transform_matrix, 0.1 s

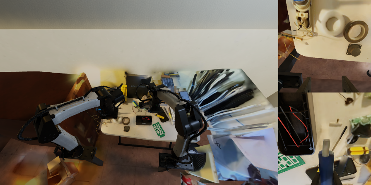R 302 -162 74, -1 0 -100, 100 4 -1, 17. L 190 118 136, 0 0 -100, 9 -100 0, 45. Camera -126 -69 826, 62 3 -79, 8 -100 2
right matrix: -0.041 0.999 -0.006 0.302 0.999 0.041 -0.003 -0.162 -0.003 -0.006 -1.000 0.074; gripper: 0.017
left matrix: 0.996 0.086 -0.002 0.190 0.086 -0.996 0.002 0.118 -0.002 -0.003 -1.000 0.136; gripper: 0.045

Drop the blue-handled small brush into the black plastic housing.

right matrix: -0.030 1.000 0.002 0.273 1.000 0.030 -0.001 -0.136 -0.001 0.001 -1.000 0.087; gripper: 0.010
left matrix: 0.996 0.088 -0.004 0.190 0.088 -0.996 0.003 0.118 -0.004 -0.003 -1.000 0.136; gripper: 0.046
